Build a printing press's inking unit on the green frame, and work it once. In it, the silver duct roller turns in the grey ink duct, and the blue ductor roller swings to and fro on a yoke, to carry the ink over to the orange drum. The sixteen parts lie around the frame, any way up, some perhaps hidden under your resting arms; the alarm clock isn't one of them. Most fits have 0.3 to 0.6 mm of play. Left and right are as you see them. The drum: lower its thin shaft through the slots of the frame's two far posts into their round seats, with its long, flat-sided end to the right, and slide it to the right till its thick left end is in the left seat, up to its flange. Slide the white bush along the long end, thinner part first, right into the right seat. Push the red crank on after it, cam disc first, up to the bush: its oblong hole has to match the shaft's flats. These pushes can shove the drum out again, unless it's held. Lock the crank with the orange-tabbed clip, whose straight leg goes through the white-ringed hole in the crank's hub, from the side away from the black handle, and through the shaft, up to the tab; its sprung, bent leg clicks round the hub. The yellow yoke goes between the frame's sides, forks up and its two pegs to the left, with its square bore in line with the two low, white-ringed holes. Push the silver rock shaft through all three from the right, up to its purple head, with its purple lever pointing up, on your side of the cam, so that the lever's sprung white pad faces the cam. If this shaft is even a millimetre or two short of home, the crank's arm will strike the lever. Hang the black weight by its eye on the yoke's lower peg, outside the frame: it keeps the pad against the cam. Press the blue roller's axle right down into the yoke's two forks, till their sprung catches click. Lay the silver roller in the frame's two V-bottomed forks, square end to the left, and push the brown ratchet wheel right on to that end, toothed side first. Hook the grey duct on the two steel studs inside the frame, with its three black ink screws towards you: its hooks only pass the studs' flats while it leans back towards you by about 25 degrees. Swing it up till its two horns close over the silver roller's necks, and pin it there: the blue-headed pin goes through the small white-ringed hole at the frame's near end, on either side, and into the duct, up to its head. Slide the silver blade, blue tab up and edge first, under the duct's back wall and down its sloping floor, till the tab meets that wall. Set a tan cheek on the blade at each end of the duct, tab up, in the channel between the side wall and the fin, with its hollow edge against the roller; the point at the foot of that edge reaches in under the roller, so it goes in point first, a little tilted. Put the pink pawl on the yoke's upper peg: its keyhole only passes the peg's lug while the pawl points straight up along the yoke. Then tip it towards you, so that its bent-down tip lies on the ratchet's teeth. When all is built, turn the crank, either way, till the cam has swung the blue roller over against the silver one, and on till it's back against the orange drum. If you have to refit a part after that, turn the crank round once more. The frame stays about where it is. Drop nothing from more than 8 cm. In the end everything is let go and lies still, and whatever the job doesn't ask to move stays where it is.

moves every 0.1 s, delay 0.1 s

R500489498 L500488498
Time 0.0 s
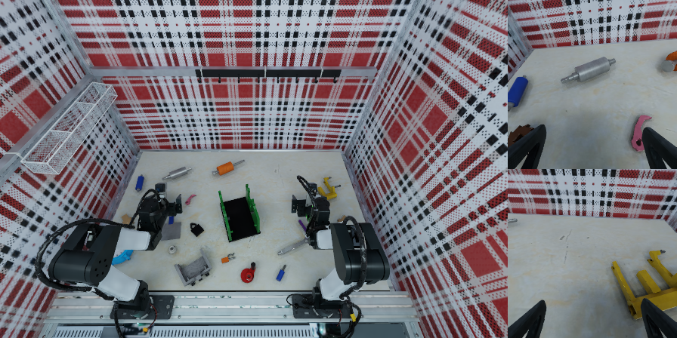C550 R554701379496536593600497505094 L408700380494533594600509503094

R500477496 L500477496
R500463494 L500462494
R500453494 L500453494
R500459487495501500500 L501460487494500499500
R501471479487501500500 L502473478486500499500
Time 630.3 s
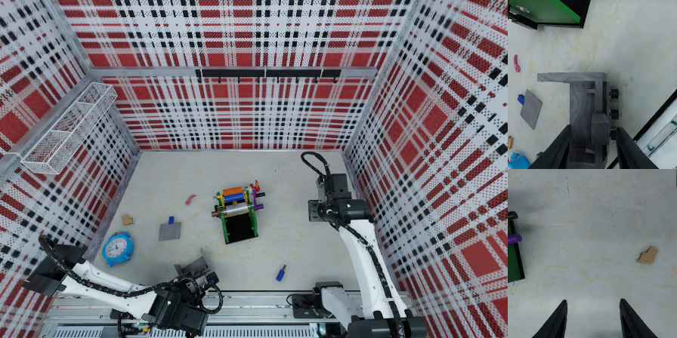C550 R555673344500588548600500500050 L449707300512572568546556431042

L509501501499501496500
L509499499499501496500
L508499499499500496500
L507499500499500496500
L507499500499500496500
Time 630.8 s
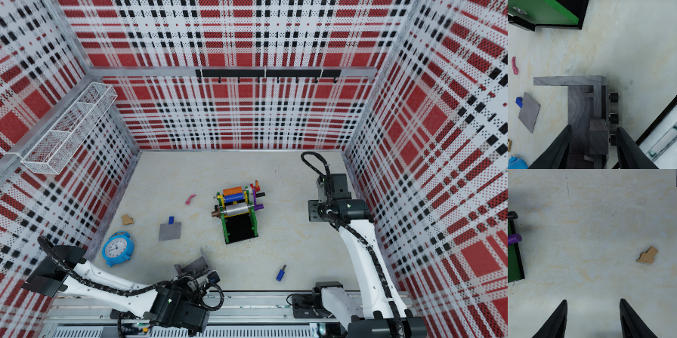C550 R555673344500588548600500500050 L450708301513572568546556431042

L506499500499500497500
L506499499499500497500
L506499499499500497500
L506499499499500497500
L506499499499500497500
L506499499499500497500
L506499499499500497500
L505499499499500497500
L504499500
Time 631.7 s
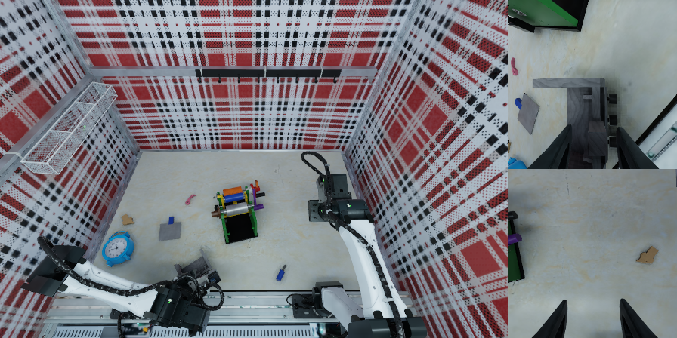C550 R555673344500588548600500500050 L451708300514572567546555431042

L503499500
L502499500
L502499499
hold
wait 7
L501499500500500499460
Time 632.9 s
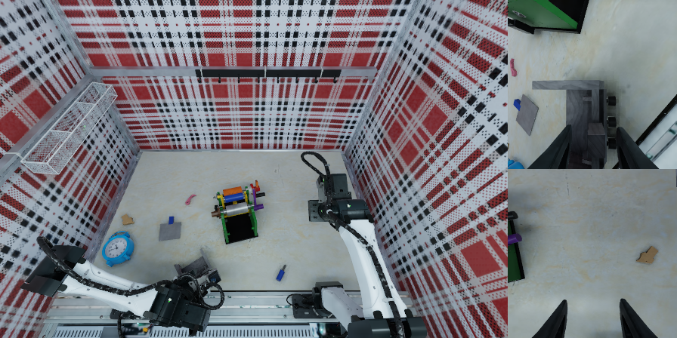C550 R555673344500588548600500500050 L451708301515572567546555430042

L501500500500500499460
L501500500500500499480
L501500500500500500488
L500500500500500500488
L500500500500500500487
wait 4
L500487500
L500475500
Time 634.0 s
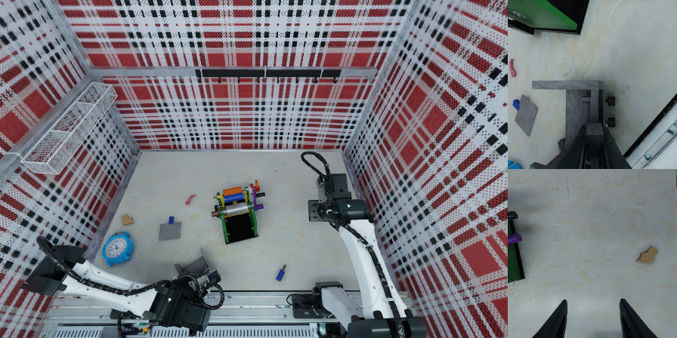C550 R555673344500588548600500500050 L451707300516572567547555430014

L506456500498500500490
L510445501496501501490
L514440504494503503490
L516441505493505505490
L522447508492509505490
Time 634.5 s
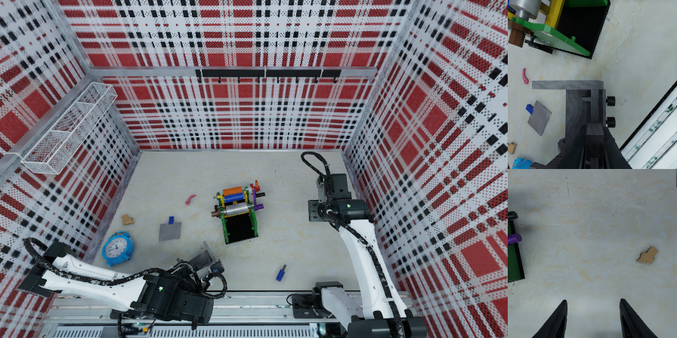C550 R555673344500588548600500500050 L459685301521574563552546428014

L529452509492512505490
L531465511493513505490
L532473510494514504490
L530479510495514502490
L530480511496514499490
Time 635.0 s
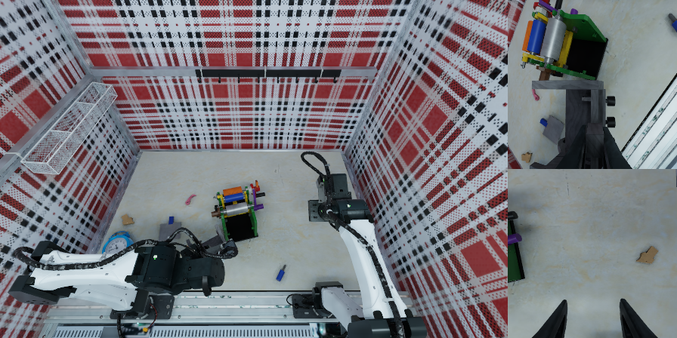C550 R555673344500588548600500500050 L470668308525579556545542421014

L532480513498514497490
L535479515499514495490
L537481518501515493490
L538482521502515491490
L538489523504515491490
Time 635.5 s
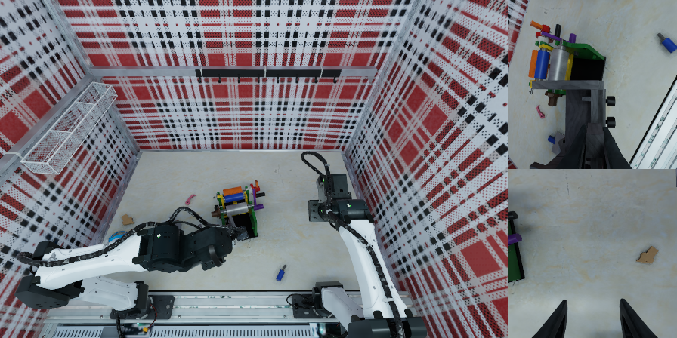C550 R555673344500588548600500500050 L478662315533579552537540416014

L538493523505514490490
L535496518505513490490
L530502514504511491490
L526507511503510493490
L524507510503508493490
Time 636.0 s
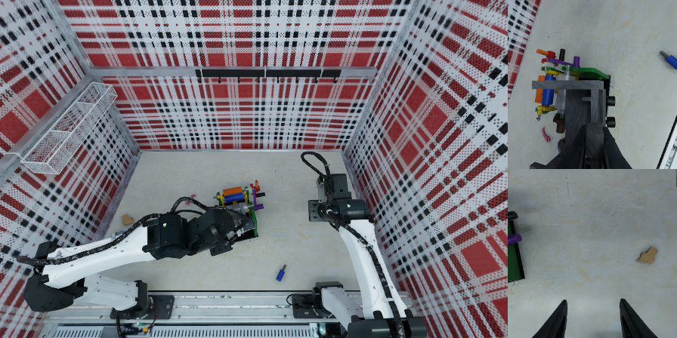C550 R555673344500588548600500500050 L484662323542575551530541414014

L523505509503507493490
L521503507503506493490
L519503505502505494490
L517505503501504494490
L516506502501504495490
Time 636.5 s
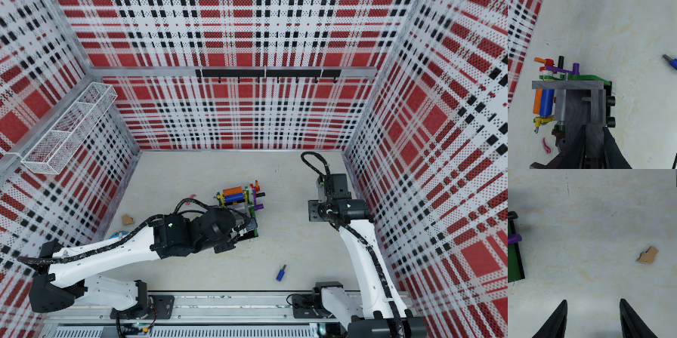C550 R555673344500588548600500500050 L487665325546573551528543414014

L515507502500504495490
L514504502501503495490
L514501502501503495490
L514499502501503495490
L513498502500503495490
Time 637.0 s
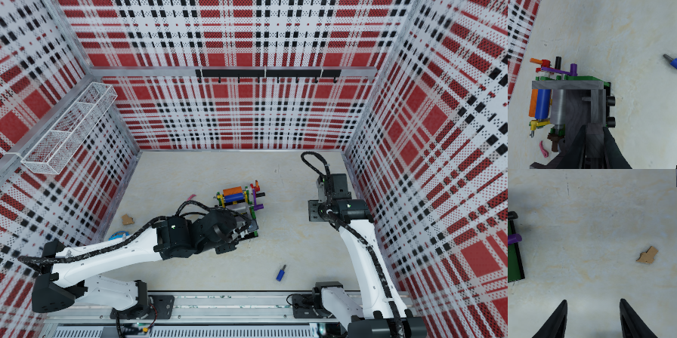C550 R555673344500588548600500500050 L487667325546572551528543414014

L513498501500503495490
L512499501500502496490
L512499501500502496490
L512499501500502496490
L512498501500503496490
L512498501501503496490
L512498501501503496490
L512498501500502495490
L512498501500502495490
L512498501500502495490
L512498501500502495490
L512498501500502495490
L511499501500502496490
L509500501500502497490
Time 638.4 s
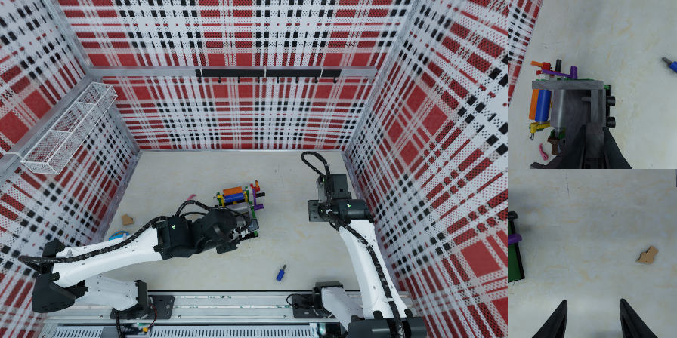C550 R555673344500588548600500500050 L488667325548572551528543414014

L509500501500502497490
L508500501500502497490
L508500501500502497490
L508500501500502497490
L508500500500502497490
L508500500500502497490
L507500501
L506499501
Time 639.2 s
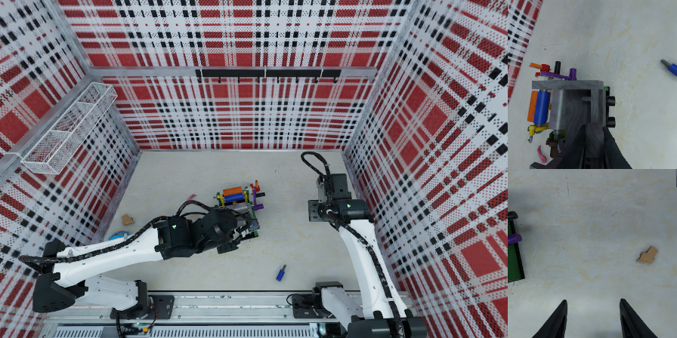C550 R555673344500588548600500500050 L489667325549571550528542414014

L508499501
L511499501501502497490
L512498501501503497490
L511497501501502496490
L509497500501502497490
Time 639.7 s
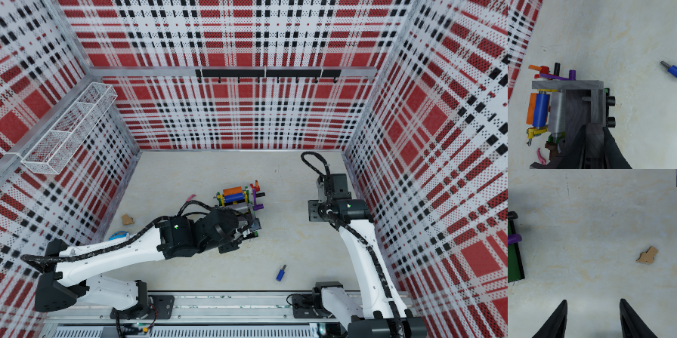C550 R555673344500588548600500500050 L490667325550571550527542413014

L504498500
L500499499500500500490
hold
hold
L500498499
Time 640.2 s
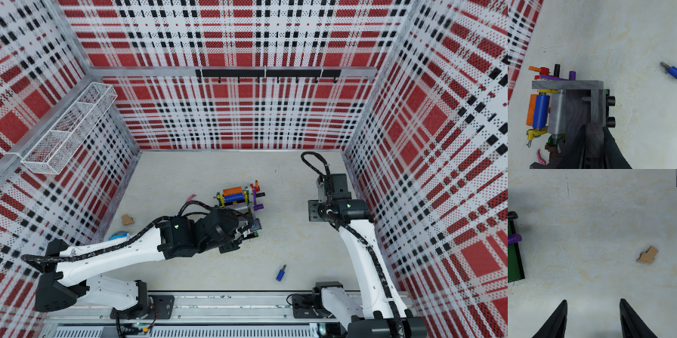C550 R555673344500588548600500500050 L490668325550571550527542413014

L501498499
L501498500
L501498500
L501497500
L501497500
L501497500
L501497500
L501497500
L501497500
L501498500
L501497500
L501497500
L501498500
L501498500
L501498500
L501498500
L501497500
L500498500
L500498500
L500498500
L500498500
L500498500
L500498501
L500501501
L500504501
L500505501
L500508501
L500510501
L500510502
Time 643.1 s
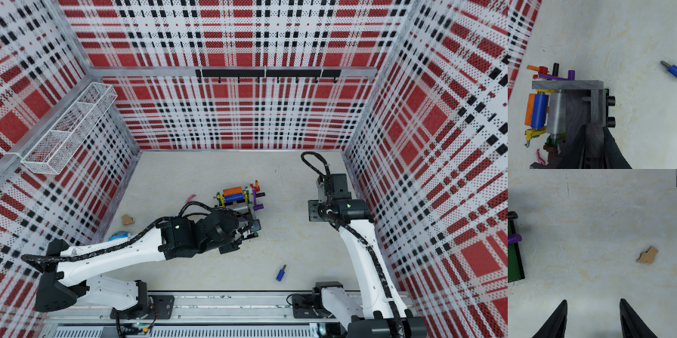C550 R555673344500588548600500500050 L490669325549571550527542413014

L500509502
L500509503
L500508503
L499508503
L499508502
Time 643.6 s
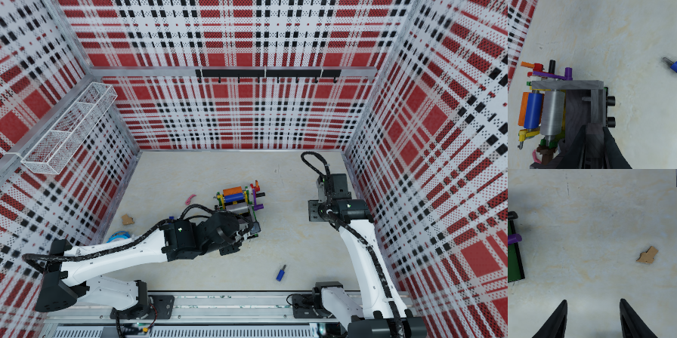C550 R555673344500588548600500500050 L490673326549572550527542413014

L500506502
L499504501
L498501501
L497502501501501499490
L496502501
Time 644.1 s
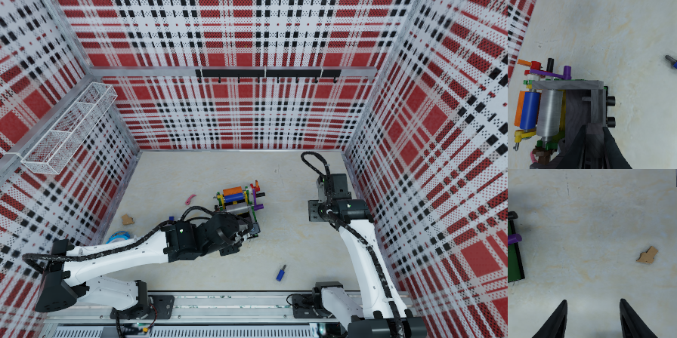C550 R555673344500588548600500500050 L489675326548571551527542414014

L496502500500501501490
L495502500
L494503500500500501490
L493504500500500502490
L492505500
L491506500499499503490
L489507500499499504490
L488508500499499504490
L487509500499498505490
L486509500499498506490
L487511501498498507490
L487512501498498509490
L489514501497499511490
L490516501497499512490
